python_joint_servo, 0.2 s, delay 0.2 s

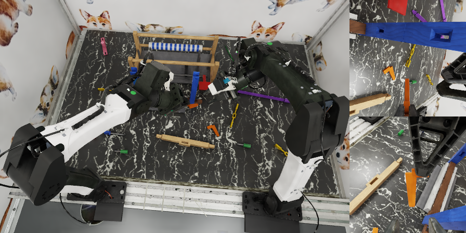R joints 22 116 101 -77 -54 -111, 319 -57 178, -29 76 -58, 84 49 23, 30. L joints -36 85 59 -19 25 -62, 297 17 169, 28 -70 -66, 17 -64 75, 6. Camera -33 35 801, 40 3 -92, 8 -100 1
right.servo_j([0.378, 2.031, 1.756, -1.351, -0.949, -1.936])
right.gripper.move(0.030)
left.servo_j([-0.625, 1.492, 1.037, -0.333, 0.444, -1.082])
left.gripper.move(0.006)

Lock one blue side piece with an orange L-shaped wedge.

right.servo_j([0.377, 2.015, 1.742, -1.340, -0.946, -1.922])
right.gripper.move(0.031)
left.servo_j([-0.621, 1.478, 1.036, -0.340, 0.453, -1.073])
left.gripper.move(0.000)
